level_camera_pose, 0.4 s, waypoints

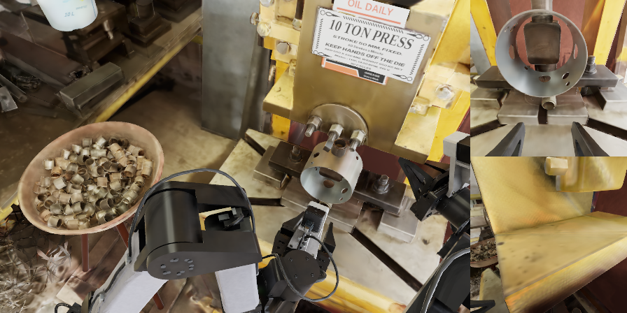R 291 530 449, -53 1 85, 85 3 53, 0. L 154 678 419, 45 12 88, 89 1 -46, 51. Camera 757, 0 76 66, 100 0 0
R573633362447501585585503553000 L539669355545512588589501454051

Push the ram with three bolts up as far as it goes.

R571623361447500585585500553000 L539670355545512588589502454050
